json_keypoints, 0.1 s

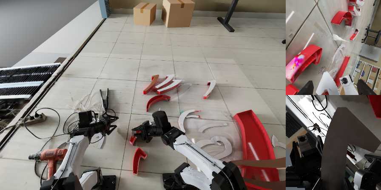R 209 23 186, 21 87 -45, -69 -20 -70, 28. L 281 137 174, 53 -70 -48, 42 -28 87, 59. Camera -119 -8 854, 67 -3 -74, -4 -100 1
{"right": {"points": [183.8, -81.0, 239.9, 225.3, 27.7, 202.3, 192.2, 18.3, 169.0]}, "left": {"points": [218.1, 221.0, 231.0, 297.7, 125.8, 207.7, 264.7, 147.5, 139.4]}}

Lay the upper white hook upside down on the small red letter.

{"right": {"points": [166.0, -69.2, 241.1, 204.3, 22.6, 170.5, 170.7, 8.3, 147.0]}, "left": {"points": [215.2, 231.6, 229.8, 292.1, 145.6, 177.9, 253.8, 184.1, 119.1]}}
